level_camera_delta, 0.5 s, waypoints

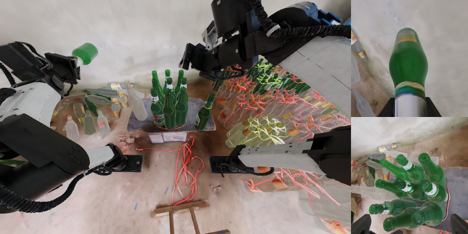R 62 204 355, -44 63 64, 88 45 16, 93. L -440 225 440, -13 15 98, 36 -91 19, 35. Camera 784, 0 83 56, 100 0 0

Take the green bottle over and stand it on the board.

R414462536494535568501 L656450477511553467465
